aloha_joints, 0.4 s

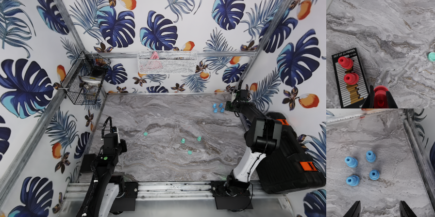R joints -13 111 83 -22 0 0, 498 -424 123, 61 -15 -78, -24 -97 0, 47. L joints 0 38 24 -31 -6 -8, 236 321 124, 70 11 -71, 18 -98 2, 16. Camera -117 61 884, 63 0 -78, -1 -100 -1
[-0.008, 0.669, 0.425, -0.544, -0.102, -0.136, 0.18, -0.227, 1.940, 1.444, -0.383, 0.008, 0.001, 0.51]

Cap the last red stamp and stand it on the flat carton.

[0.322, 0.750, 0.282, -0.414, 0.035, 0.037, 0.00, -0.227, 1.940, 1.444, -0.383, 0.008, 0.001, 0.52]
